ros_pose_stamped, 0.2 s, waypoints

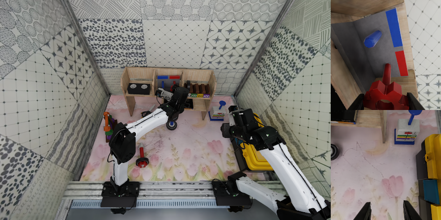R 238 -255 275, 61 0 -79, 1 -100 1, 42. L 478 9 324, 97 5 -22, 22 -26 94, 54. Camera -122 72 881, 62 -1 -78, 0 -100 1
right_pose: {position: {x: 0.2382, y: -0.2548, z: 0.2748}, orientation: {x: 0.947, y: 0.005, z: 0.321, w: 0.002}}
right_gripper: {position: 0.0425}
left_pose: {position: {x: 0.4785, y: 0.0091, z: 0.3241}, orientation: {x: 0.609, y: 0.489, z: 0.507, w: 0.365}}
left_gripper: {position: 0.0545}

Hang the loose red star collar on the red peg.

right_pose: {position: {x: 0.2383, y: -0.2549, z: 0.2749}, orientation: {x: 0.947, y: 0.005, z: 0.321, w: 0.002}}
right_gripper: {position: 0.0431}
left_pose: {position: {x: 0.4788, y: 0.0028, z: 0.3204}, orientation: {x: 0.599, y: 0.511, z: 0.514, w: 0.340}}
left_gripper: {position: 0.0140}
